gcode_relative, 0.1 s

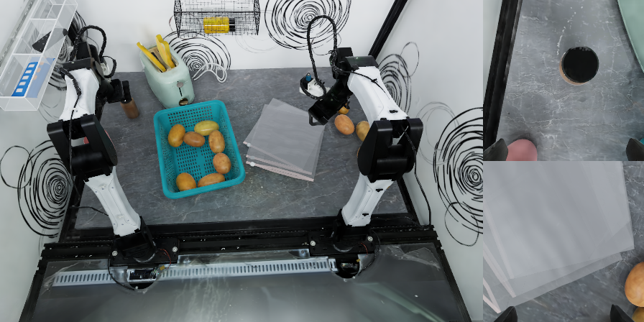R 375 -267 171, 16 17 -97, 68 -73 -1, 75. L 479 423 168, 41 9 -91, 20 -98 0, 91. Camera -198 27 901, 49 -3 -87, -5 -100 1

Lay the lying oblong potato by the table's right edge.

T1 G91 G1 X-5.0 Y13.8 Z-0.8 A0.0 B0.2 C2.8 S76.0
